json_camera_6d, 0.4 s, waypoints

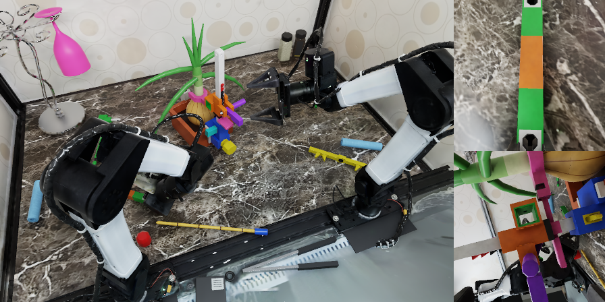R 70 -129 795, -98 19 0, 15 74 65, 94. L -204 130 812, -60 34 72, 30 -74 60, 18. Camera 730, 0 -62 -78
{"right": {"position": [0.070, -0.129, 0.795], "rotation": [-0.123, -0.639, 0.759, 0.149, 0.744, 0.651], "gripper": 0.094}, "left": {"position": [-0.204, 0.130, 0.812], "rotation": [-0.739, -0.578, -0.346, 0.299, -0.742, 0.600], "gripper": 0.018}}

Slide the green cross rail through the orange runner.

{"right": {"position": [0.070, -0.129, 0.795], "rotation": [-0.124, -0.639, 0.759, 0.149, 0.744, 0.651], "gripper": 0.095}, "left": {"position": [-0.203, 0.106, 0.785], "rotation": [-0.728, -0.605, -0.324, 0.349, -0.733, 0.584], "gripper": 0.000}}
